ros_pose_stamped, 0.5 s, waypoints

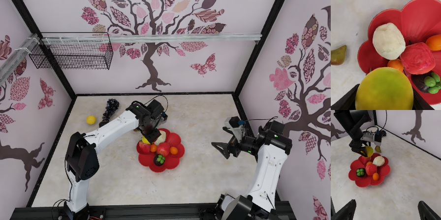R 236 -286 274, 58 68 -44, 75 -66 -2, 92. L 335 8 130, 20 -10 -97, -75 -66 -9, 64. Camera -126 -54 888, 64 -1 -77, -2 -100 0
right_pose: {position: {x: 0.2360, y: -0.2864, z: 0.2743}, orientation: {x: -0.774, y: -0.348, z: -0.479, w: 0.225}}
right_gripper: {position: 0.0923}
left_pose: {position: {x: 0.3349, y: 0.0085, z: 0.1303}, orientation: {x: 0.904, y: -0.412, z: 0.113, w: 0.004}}
left_gripper: {position: 0.0638}

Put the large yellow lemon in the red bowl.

right_pose: {position: {x: 0.2360, y: -0.2862, z: 0.2742}, orientation: {x: -0.774, y: -0.348, z: -0.478, w: 0.225}}
right_gripper: {position: 0.0926}
left_pose: {position: {x: 0.3612, y: -0.1054, z: 0.0966}, orientation: {x: 0.845, y: -0.502, z: 0.175, w: 0.050}}
left_gripper: {position: 0.0593}
